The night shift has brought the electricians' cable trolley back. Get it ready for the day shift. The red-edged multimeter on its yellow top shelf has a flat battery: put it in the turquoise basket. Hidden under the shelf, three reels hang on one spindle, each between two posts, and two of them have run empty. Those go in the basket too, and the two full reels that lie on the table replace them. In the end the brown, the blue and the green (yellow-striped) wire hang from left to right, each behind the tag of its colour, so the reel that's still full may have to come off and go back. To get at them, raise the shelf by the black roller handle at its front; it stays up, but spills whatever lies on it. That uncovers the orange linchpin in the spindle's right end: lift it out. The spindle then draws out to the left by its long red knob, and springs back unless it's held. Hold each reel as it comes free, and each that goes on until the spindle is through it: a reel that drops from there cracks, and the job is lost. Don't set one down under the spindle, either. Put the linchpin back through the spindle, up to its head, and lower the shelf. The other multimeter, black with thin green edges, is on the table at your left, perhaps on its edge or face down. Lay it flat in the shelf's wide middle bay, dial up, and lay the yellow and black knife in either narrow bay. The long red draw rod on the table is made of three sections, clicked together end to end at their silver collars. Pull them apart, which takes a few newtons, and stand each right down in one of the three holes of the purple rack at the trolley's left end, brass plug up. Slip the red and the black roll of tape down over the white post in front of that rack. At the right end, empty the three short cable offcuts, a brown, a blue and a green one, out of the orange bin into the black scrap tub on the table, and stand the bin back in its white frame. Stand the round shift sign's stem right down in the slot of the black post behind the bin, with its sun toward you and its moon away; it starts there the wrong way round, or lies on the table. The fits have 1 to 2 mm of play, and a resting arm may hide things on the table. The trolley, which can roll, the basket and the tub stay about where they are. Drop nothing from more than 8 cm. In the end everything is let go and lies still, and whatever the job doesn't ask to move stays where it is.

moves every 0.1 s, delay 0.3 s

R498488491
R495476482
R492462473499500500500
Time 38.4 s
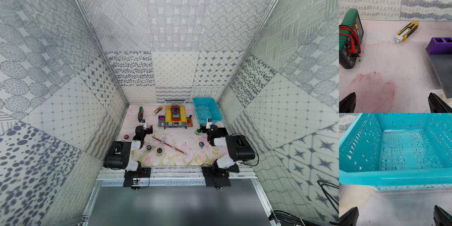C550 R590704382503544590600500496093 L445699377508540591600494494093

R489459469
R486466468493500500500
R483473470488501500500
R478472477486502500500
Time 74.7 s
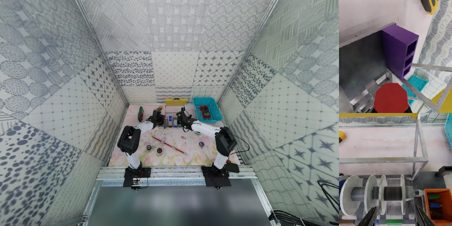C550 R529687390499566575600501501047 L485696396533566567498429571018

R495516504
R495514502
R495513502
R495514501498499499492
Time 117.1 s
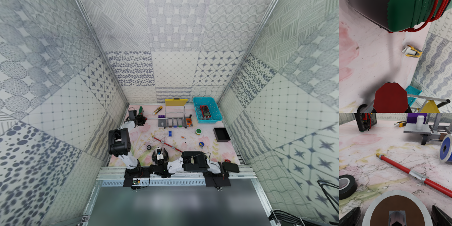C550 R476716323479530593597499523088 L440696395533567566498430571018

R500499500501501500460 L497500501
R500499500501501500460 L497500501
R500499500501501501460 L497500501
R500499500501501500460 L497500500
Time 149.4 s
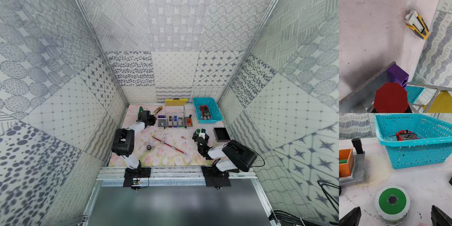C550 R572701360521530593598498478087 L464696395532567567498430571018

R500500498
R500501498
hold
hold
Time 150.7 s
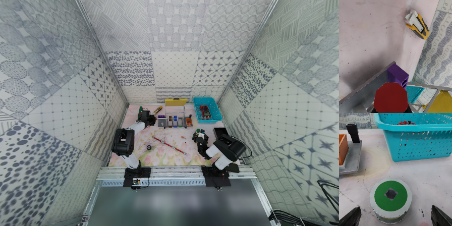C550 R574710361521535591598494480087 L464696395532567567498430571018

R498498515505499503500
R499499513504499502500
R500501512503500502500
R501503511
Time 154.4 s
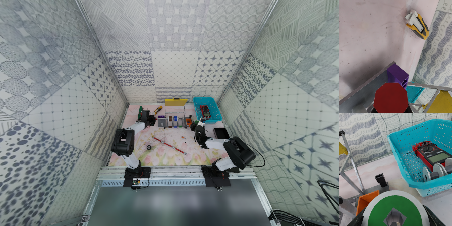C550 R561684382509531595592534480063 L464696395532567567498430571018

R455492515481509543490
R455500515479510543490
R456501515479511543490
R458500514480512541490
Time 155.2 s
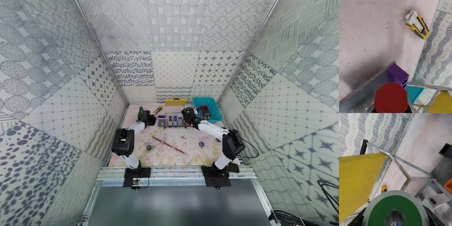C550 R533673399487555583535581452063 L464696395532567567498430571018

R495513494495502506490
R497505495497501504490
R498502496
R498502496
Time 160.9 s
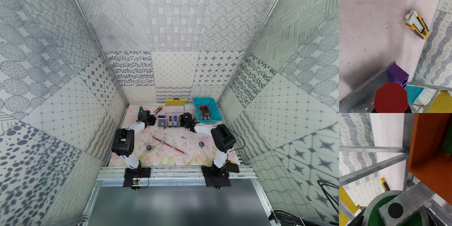C550 R529696398471556578502582442063 L464696395532567567498430571018

hold
hold
hold
hold
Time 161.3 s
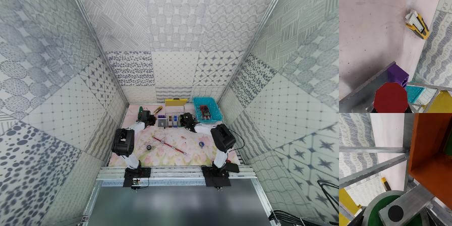C550 R529697399470555578501582443063 L464696395532567567498430571018

hold
hold
R499500498 L504500500
R497500496 L508500500
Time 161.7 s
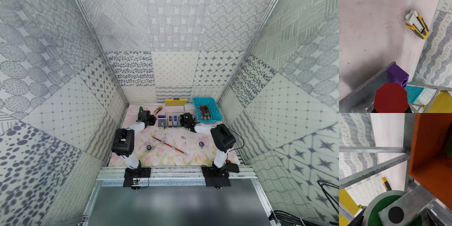C550 R529697399469554578501582443063 L464696395532567567498430571018

R497500496 L512500500
R498498497 L514500500
R499497499 L515500500
R499497499 L514500500
R499497499 L510500500
R499497498 L506500500
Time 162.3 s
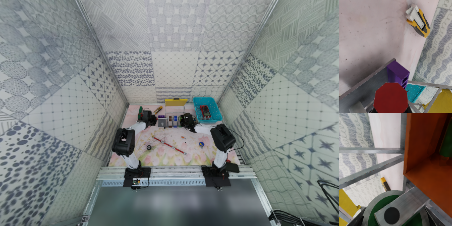C550 R529697399469555578501582442063 L467696395532567567498430571018

R499497497 L505500500
R500497499 L505500500
R502497500 L504500500
R502498501 L504500500
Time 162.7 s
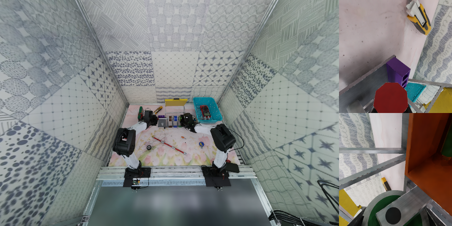C550 R529697399469554578500582443063 L469696395532567567498430571018

R501498501 L504500500
R500499500 L504500500
R498500498 L504500500
R499499498 L503500500
R499498498 L503500500
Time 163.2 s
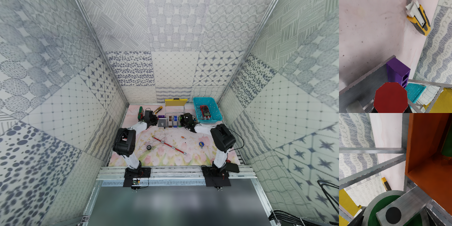C550 R529697399469554578500582443063 L469696396530567567498430571018

R500499498 L497500500
R500499498 L496500500
R500499498 L497500500
R500499498
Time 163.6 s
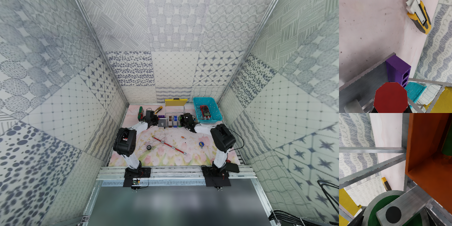C550 R529697399469554578500582443063 L471696396530567568498430571018

R500499498
R500499498
R500499499
hold
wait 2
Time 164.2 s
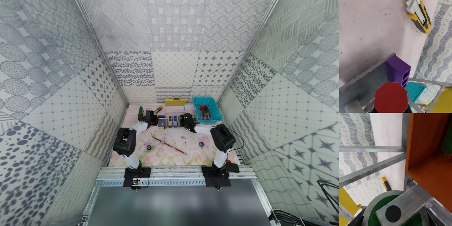C550 R529697399469554578500582443063 L470696396531567567498430571018

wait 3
L511500499
L521500499500501499490
L528500500
L536500501
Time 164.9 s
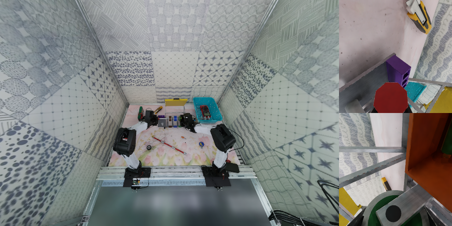C550 R529697399470554578500582443063 L470696396531567567498430571018

L538500501
L537500501
L524500500
L513500500
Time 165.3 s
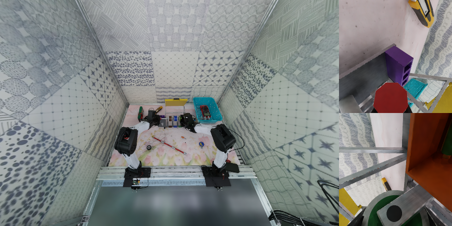C550 R529697398470555578500582443063 L479696396533567567499430571018

L505500500
L504500500
R499499500500499500517 L505500500501498500523
R499499500500499500517 L504500500501498500523
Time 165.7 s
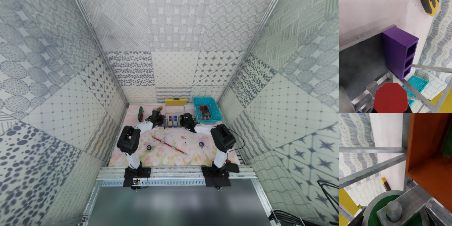C550 R529697398470555578500582443063 L484696396533567566499430571018

R499499500500499500516 L502501500500498500517
R500498501 L494503502499496500500
R500498502 L491505502498495500500
R500498502 L492505501498496500500
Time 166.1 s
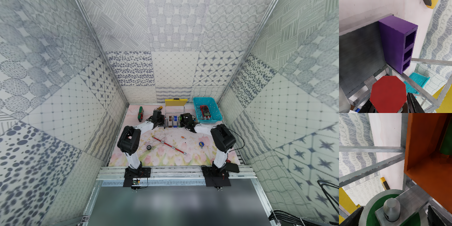C550 R529697398470555577501582442079 L487695395536565567501428570039

R501498502 L494505500498496500500
R503490494 L490499495498497501500
R506482487 L487494489498498501500
R509476479 L486488483
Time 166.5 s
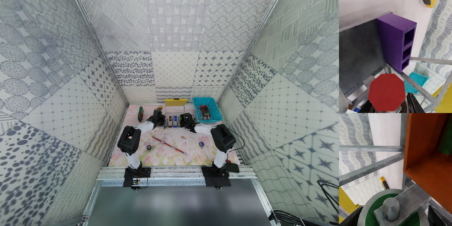C550 R529697398469555577502582442079 L487695396534565567499428570040

R510477475 L486482477
R510486475498494495500 L487479475
R510494476497489490500 L488482475
R506508476494477483460 L491492480
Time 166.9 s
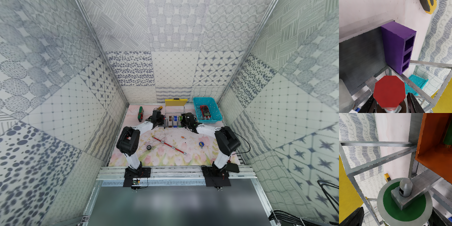C550 R530688393468553579501583445079 L484693394533566568498429570040

R502518476493468478460 L494500485497500501500
R500523477492461475472 L496505489497501501500
R495518477493457474493 L497506490497501501500
R492513477494454475500 L497504491
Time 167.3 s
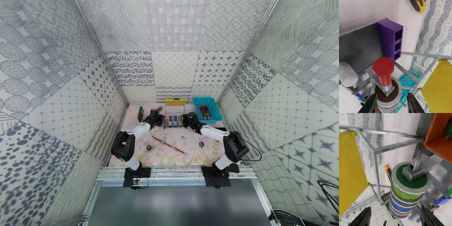C550 R532685387461557572519582445040 L482687390533565569497428569040

R492518475493453474500 L497503492
R494527471491453473500 L498502493
R495531467490453472500 L499498496
R498529466490453472500 L500498498
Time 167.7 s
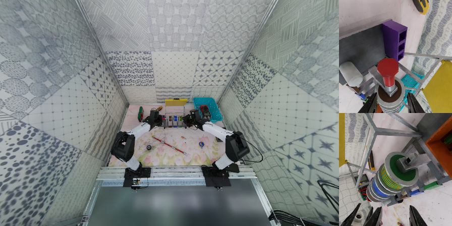C550 R530684383451569553557572460034 L481688389532567567498429571040

R500527467490454472500
R501525467490454472500
R501526464489453472500
R504526463489454472500
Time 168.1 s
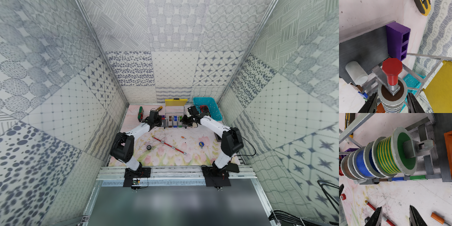C550 R528688378454584529585551489034 L480688388532567567498430571040

R508525464489455471500
R511524466489455470500
R511522467490455469500
R513521467490456469500
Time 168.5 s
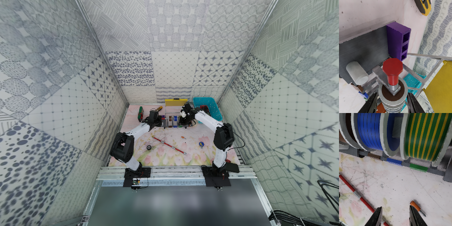C550 R525691370467594507591530528034 L480688388532567567498430571040

R515520467490456469500
R516520471490459470500
R518522474490462471500
R520529479491473477500
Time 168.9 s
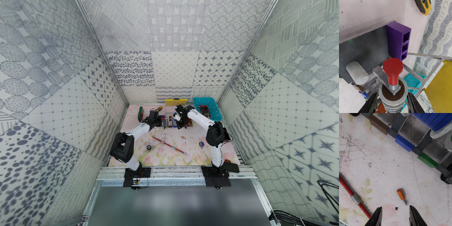C550 R524694364491599495575510566034 L481688388532567567499430571040

R522536483493484483500
R520530489494492488500
R514522493495496492500
R508510498498499495500
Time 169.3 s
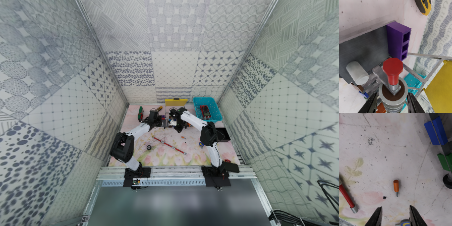C550 R525700358512599492551501586034 L481688388532567567499430571040

R507509497497500495500
R508509496497500495500
R509509495496501495500
R508509495496501495500
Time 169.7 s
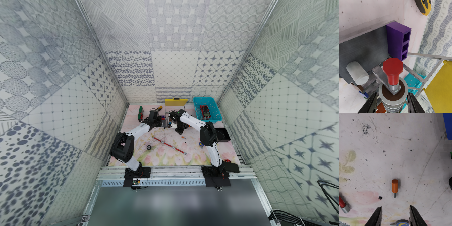C550 R527703357515599492548500587034 L481688388532567567499430571040

R507508494496500495500
R505507494496500496500
R504503496498501498500
R502500498
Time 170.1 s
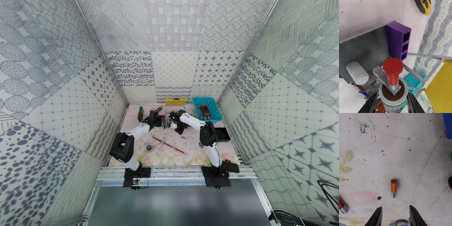C550 R528704357518598491548500588034 L481688388532567567499430571040

hold
R500498500
R499498500
R499498500
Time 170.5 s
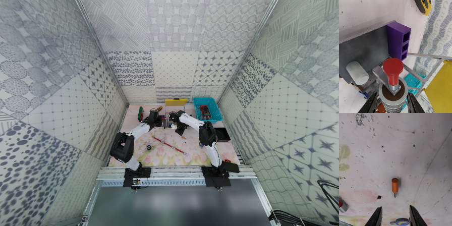C550 R529706356520597489548500588034 L481688388532567567499430571040

R499498500
R499498500
hold
R499498501
R499498501
R502507500
R505517499
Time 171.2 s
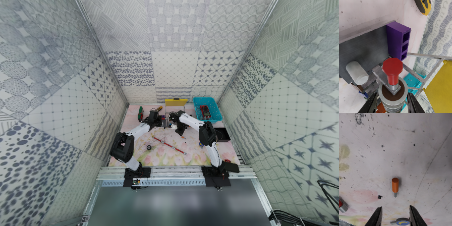C550 R529706356520597488549500587034 L481688388532567567498429571040

R506523499
R503520504502501502500
R498512508504501504500
R496508508505500504500
R497508506504500504500
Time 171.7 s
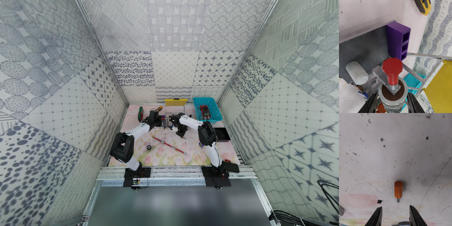C550 R533713353523596485549502587034 L481688388532567567498429571040

R498507505503500503500
R497505506503500503500
R497502506503500503500
R498504505503499503500
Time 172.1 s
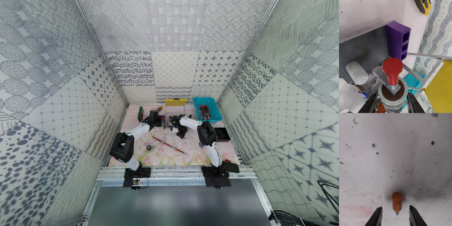C550 R533718353522596486550501587034 L481688388532567567498429571040

R499505504502499502500
R499504504502499502500
R498500506503500503500
R498499505502500502500
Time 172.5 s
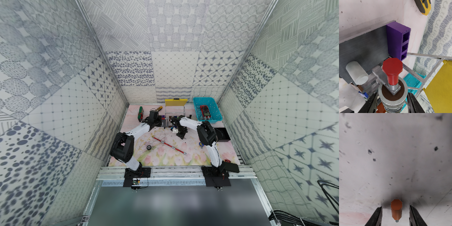C550 R533720353522597486550501587034 L481688388532567567498429571040

R498499505
R498499505
R498499505
R498499505
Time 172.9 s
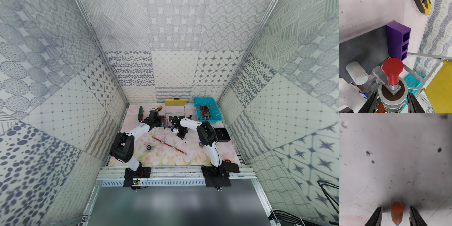C550 R533720353521597487550501587034 L481688388532567567498429571040

R498499505
R498499504
R498499503
R498499502
R498499502
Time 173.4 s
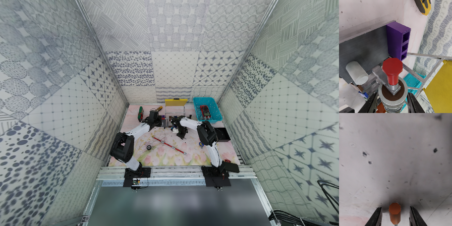C550 R533720354521597487550501586034 L481688388532567567498429571040

R498499502
R498499502
R498499501
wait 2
R501499498
